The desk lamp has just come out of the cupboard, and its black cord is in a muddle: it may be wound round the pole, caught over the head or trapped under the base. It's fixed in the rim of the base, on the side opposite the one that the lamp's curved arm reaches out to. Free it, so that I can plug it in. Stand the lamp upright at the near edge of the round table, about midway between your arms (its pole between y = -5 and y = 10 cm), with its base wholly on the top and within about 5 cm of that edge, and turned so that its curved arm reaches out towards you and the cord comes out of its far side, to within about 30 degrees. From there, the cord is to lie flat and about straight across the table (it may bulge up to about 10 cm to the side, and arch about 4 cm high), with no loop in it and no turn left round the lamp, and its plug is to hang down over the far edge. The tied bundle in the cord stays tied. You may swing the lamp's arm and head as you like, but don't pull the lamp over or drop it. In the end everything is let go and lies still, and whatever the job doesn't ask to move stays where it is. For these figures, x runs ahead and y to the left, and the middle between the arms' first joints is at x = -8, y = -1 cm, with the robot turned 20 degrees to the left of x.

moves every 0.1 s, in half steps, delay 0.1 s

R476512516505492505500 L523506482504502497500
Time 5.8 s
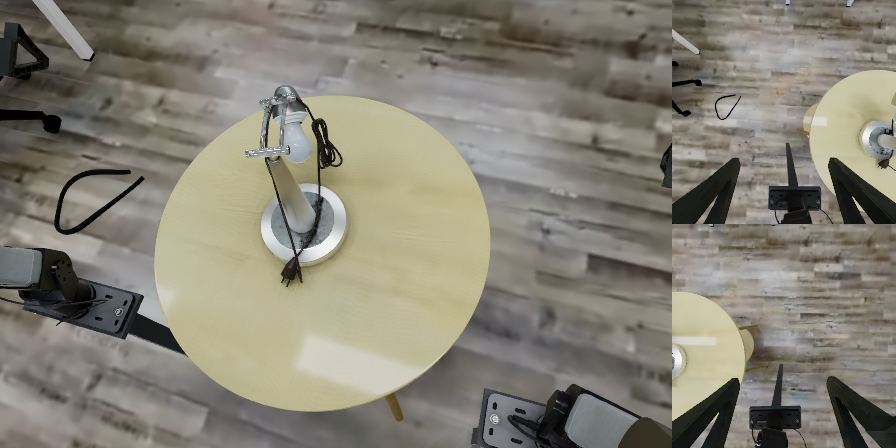C565 R579618314512589544596501471092 L365617376513588546596500473092

R451526534510482513500 L547512464510506496500
R414540556520470521493 L579516437517508493500
R385544569527460528493 L592512419525506490500
R368546572530456536492 L597516412524502488500
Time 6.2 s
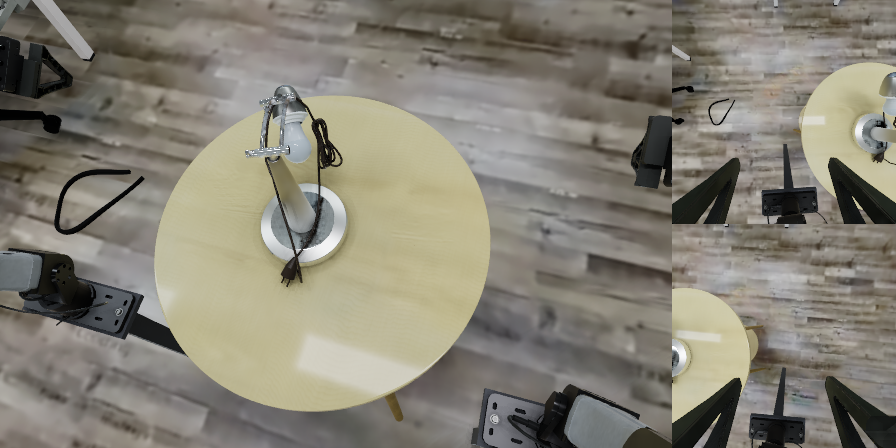C565 R570625323501586551598508484086 L379621367520585549593499463092

R361548571529454540495 L594520416522496488500
R359548567527454540493 L591526423522492488500
R356548565525452541495 L588526429522486488500
R358546563523452543493 L583522434526482486500
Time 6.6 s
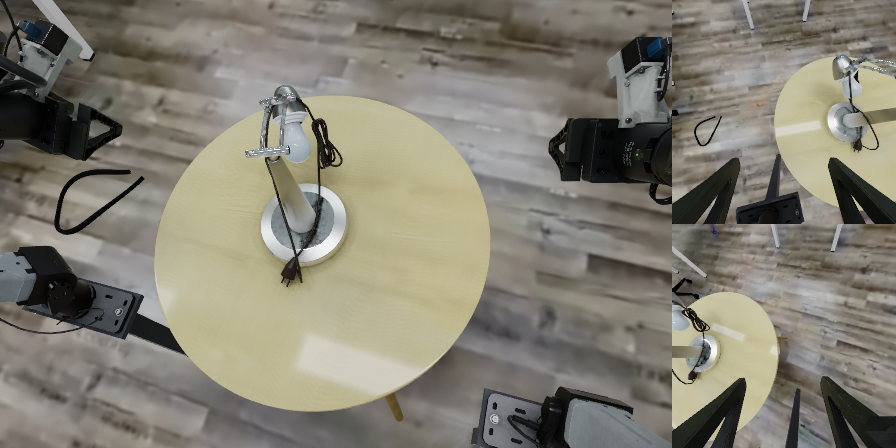C565 R550635337475574562597522512077 L399627349531579553586499450092

R360554561517452544495 L586516440529480481500
R361560554509452543493 L588516444529480481500
R362558548505452542495 L592516443529482479500
R363554542502452540494 L598516440531486479500
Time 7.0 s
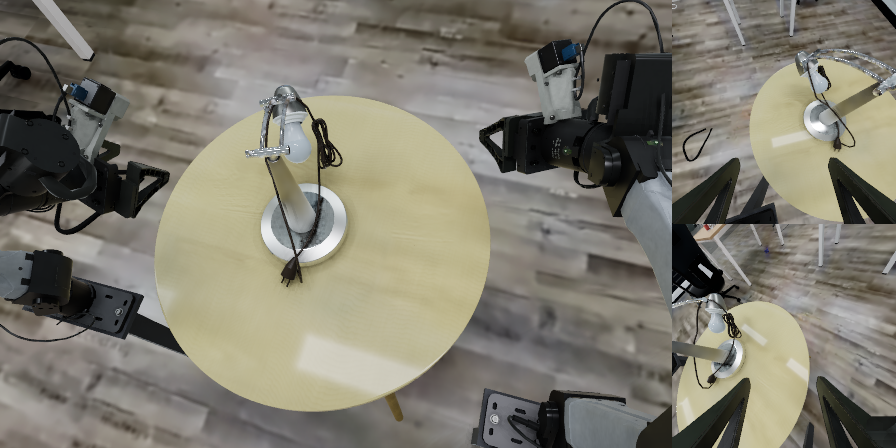C565 R530645351448560561585535538069 L417633334537571560585501447092

R366552535498452541500 L599516438531490477500
R369552529492452540495 L597514446530488475500
R370548525490454538500 L594518455531488477500
R371534530492454538494 L590522470533486477500
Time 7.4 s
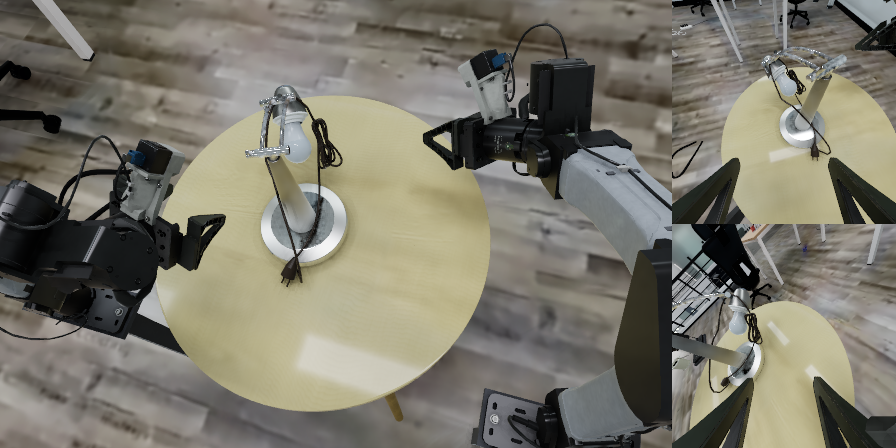C565 R510658358426550546568549555063 L434640321541560569584503447092

R371514541498454539500 L590518478532486475500
R384506537500458536500 L575514500533482477492
R397506528497460533500 L561512517533478477492
R422496518496468527500 L546500521527480478494
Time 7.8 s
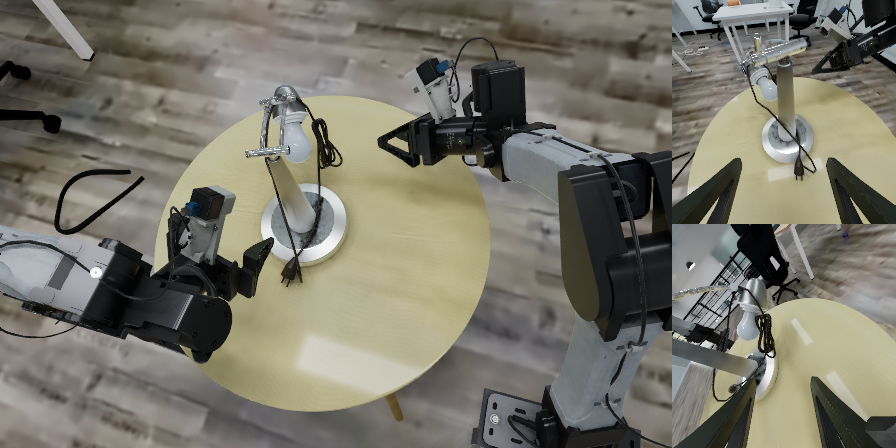C565 R492666365412538529547559565058 L447649319540547579588505452085

R437488514499474522500 L534490521523482480500
R460478506501482516500 L523478515515488481500
R474476504502488512500 L518472511510490484500
R484476502502490510500 L514470510506492487500
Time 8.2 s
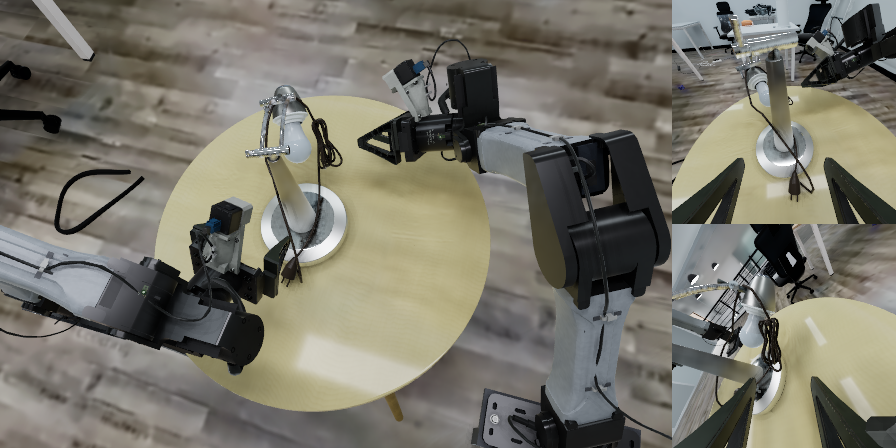C565 R486667366408533521538563567058 L450652320538539584590504457083

R486478504503492508500 L512474510506494489500
R486480504503492508500 L509478509505496491500
R486482504503494506500 L507480509505496493500
R488486502503494506500 L507482507503496493500
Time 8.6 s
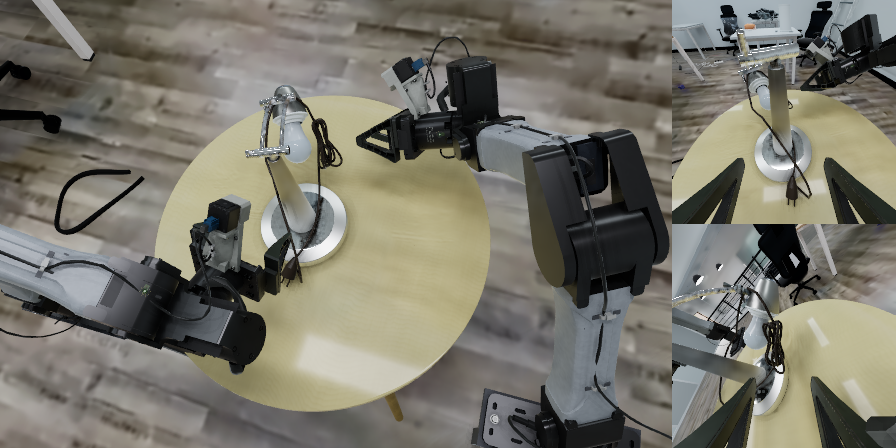C565 R486666367407531520536564568058 L451650320538537585591503458083

R492492499 L507488503503498495500
R496496501 L504494501
hold
hold
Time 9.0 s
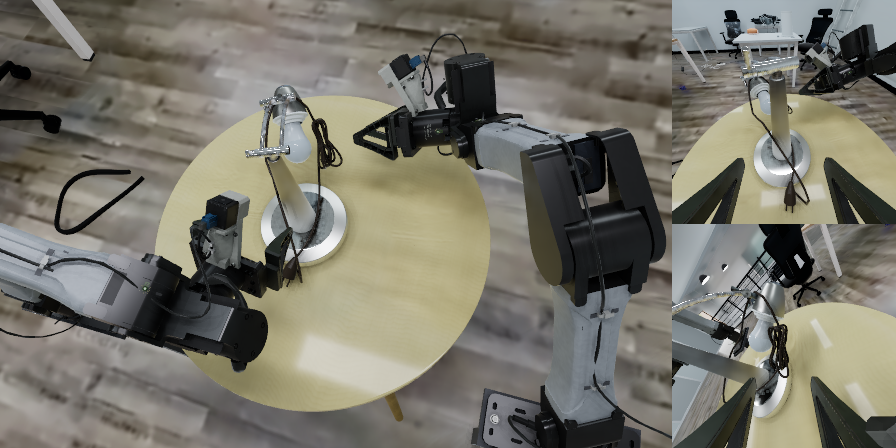C565 R485665367406529518533564569058 L451648321538535586591502459083

hold
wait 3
R476504502501498504494 L509508529506494497494
R450508504501494508494 L519512556512488496494
R449514500497494507500 L507518558515488506500
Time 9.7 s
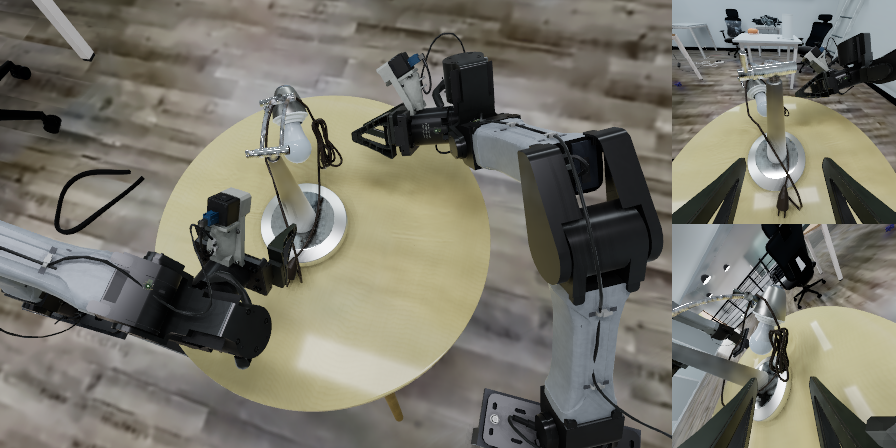C565 R481664368405526518530562573053 L455647324538531587592492463078

R453516499493496505500 L497528555517492516492
R462510504495498505500 L495530547515494516492
R465506508495500505500 L493530548515494520500
R470508505494500503500 L490530538514494522500
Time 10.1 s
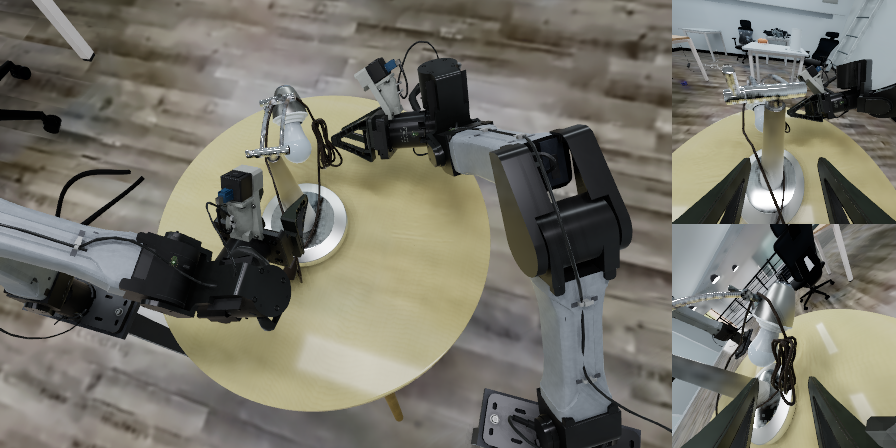C565 R473666367404522514525563573053 L458648333533525591594491468070

R477510506494502501493 L488530528511496520487
R483508507496504499493 L488526524509498517487
R485506508 L487526522507498517494
R485506510 L487526520505500519500
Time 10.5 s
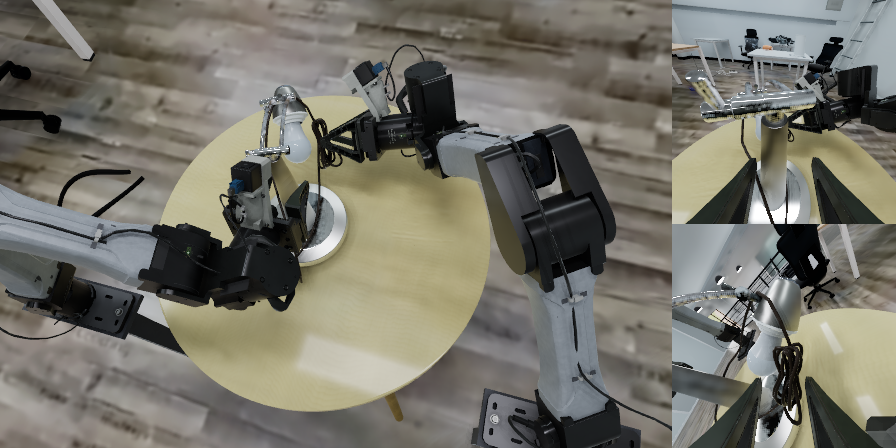C565 R469667367403522512523565572047 L459649338530522593595494471058

R488508512 L489528518504500515500
R488508512500506498500 L488528516504500515500
R488508512500506498500 L488530516504500515500
R494508511500506498500 L487528510502500516500
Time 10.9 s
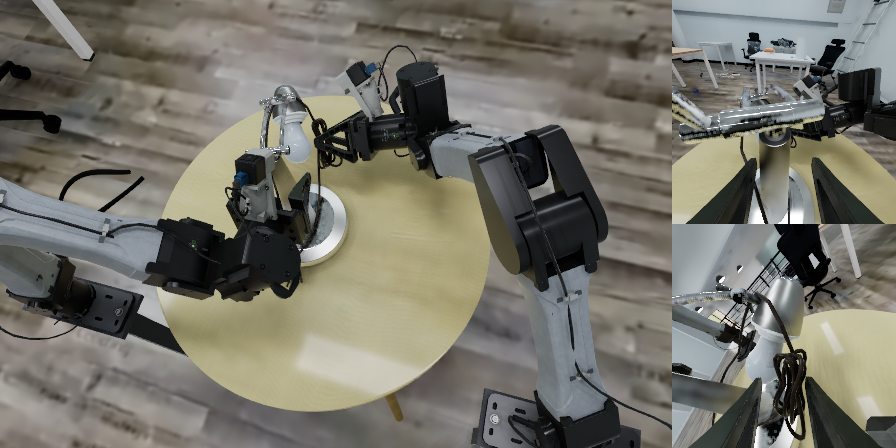C565 R466667367403521511523565572047 L460649340529520594596494472058

R498506511500506498500 L485526504502500516500
R502506510500506498500 L486524500500502514500
R502504510502506498500 L486524500500502514500
R504504510502506498500 L486524500500502514500
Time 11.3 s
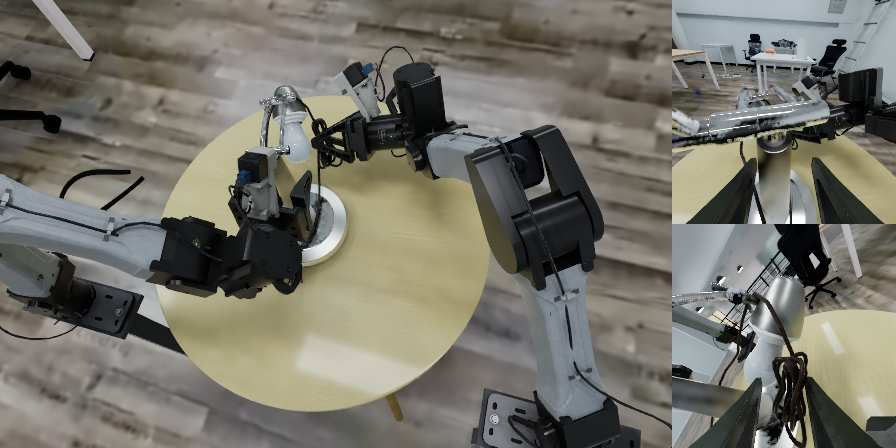C565 R466668367403521511523565572047 L460649341528520594596495473058

R504504510500506498500 L486524500500502514500
R503504508 L488520500500502510500
R503504506 L494514499499502506500
R501504504 L498508498
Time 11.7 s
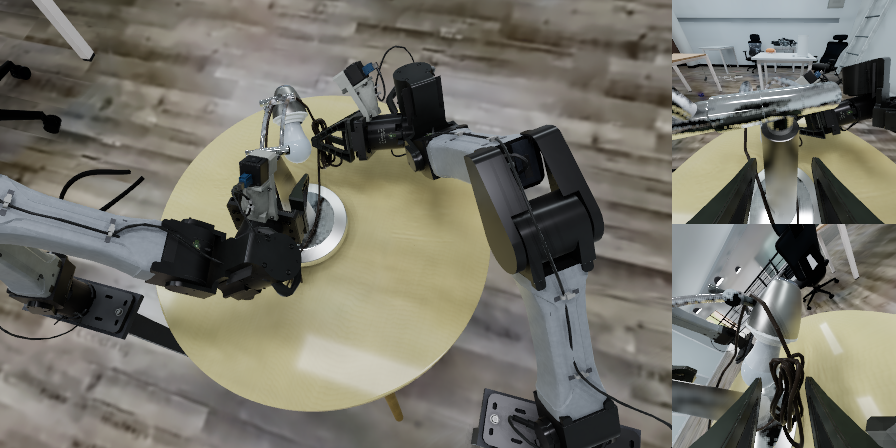C565 R466668368403522513525565572047 L458652341527521594596500472058

L500504498
hold
hold
hold
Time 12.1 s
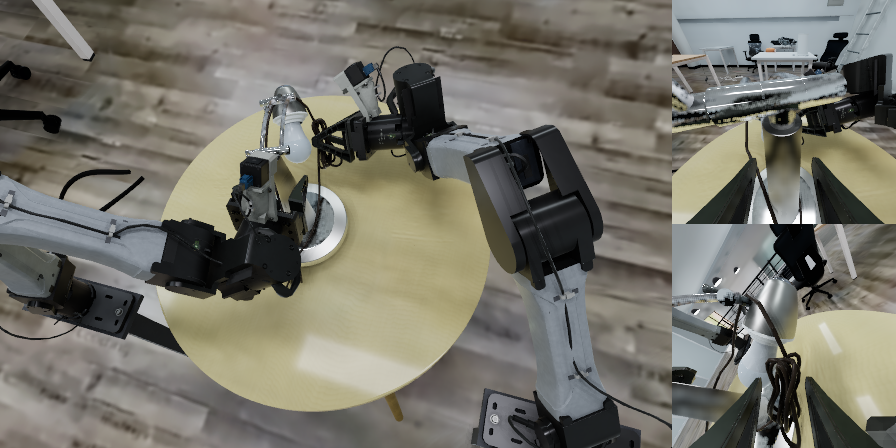C565 R466668369404522514525565571047 L458652341527522594596501472058

R500498500502500500461 L500500500500500500460
R500498500502500500461 L500500500500500500460
R500498500500500500474 L500500500500500500481
R500498500500500500474 L502500498500500498487
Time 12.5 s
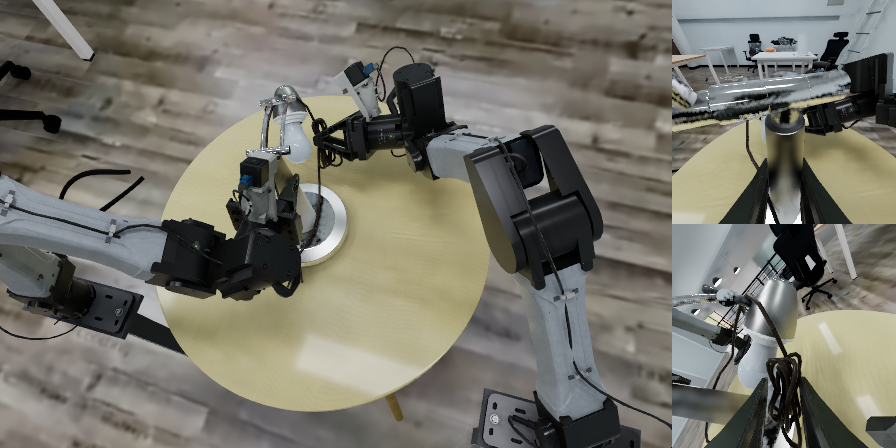C565 R466668369404522514525565571034 L458652341527521594596501472031

R500498500500500500474 L502500498500500498487
L502500500500500498487
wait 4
R508482513508500497490 L502494500
R517466528513500494490 L502490500
R525450541523498492490 L502484498
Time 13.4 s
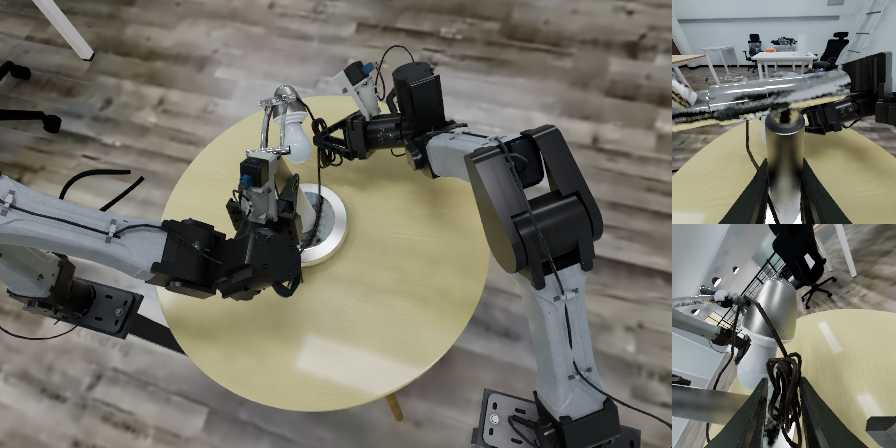C565 R466668369404525513526566570034 L458652341527521594596501472031

R528436548533498493490 L504478497
R535432553540500494490 L506472497500502498490
R536434549540500494490 L507468495500504498490
R535436545541500489490 L511462492500508498490
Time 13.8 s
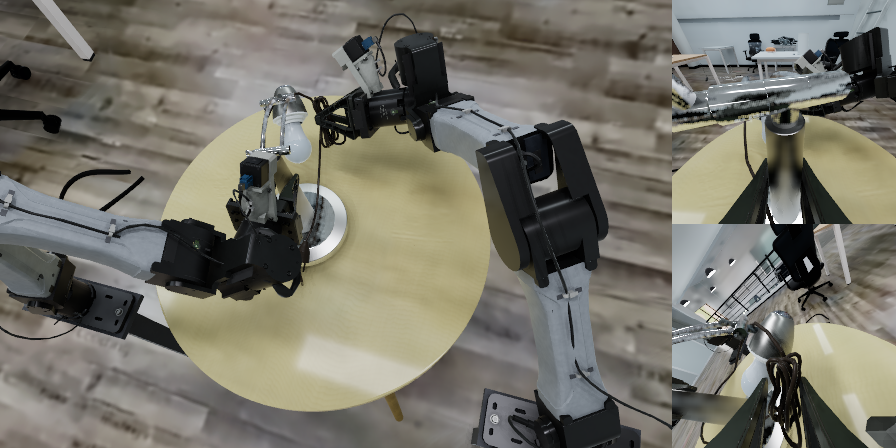C565 R469660377405527515528556578034 L458652341527522594596501472031

R537436543543500487490 L515458490500512500490
R537436545546500487490 L520452485500516500490
R539436544548500484490 L522448482500520500490
R538444538550498482490 L523446478502524498490
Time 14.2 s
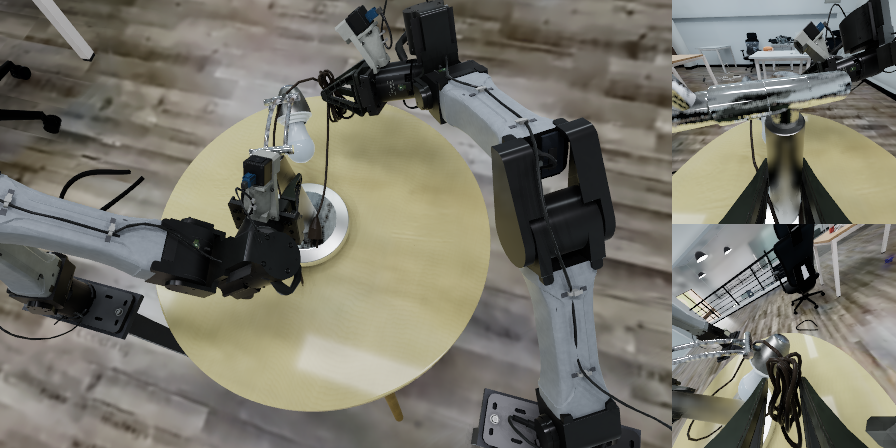C565 R473651382407531520531541586034 L460652341530523593595502469031

R536454533549498480490 L526444474502528498490
R533468527549498476490 L531442467502534498490
R532480523549498474490 L535442462504538497490
R525486520537498480490 L527442467504530497490
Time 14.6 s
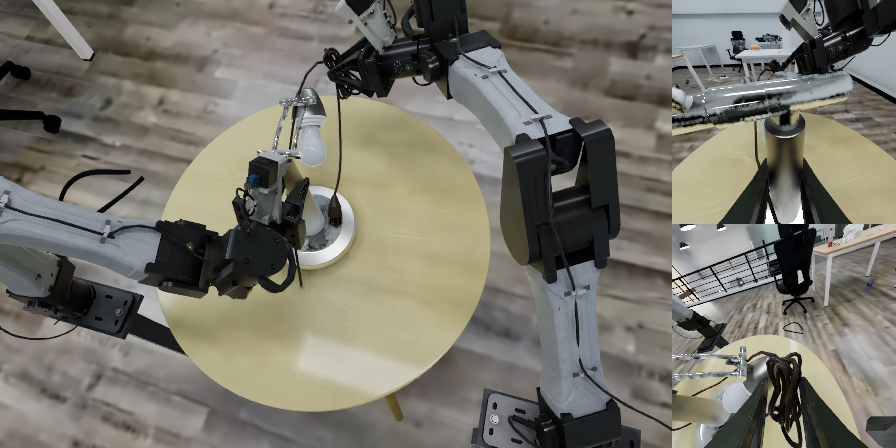C565 R476646386410536525533519593034 L463652339541524588590502457031

R525490520533498481490 L529442465504532497490
R524490521529498481490 L527442465503534495490
R524496521528498483490 L527442465503534495490
R521502519520498487490 L523442468503530495490
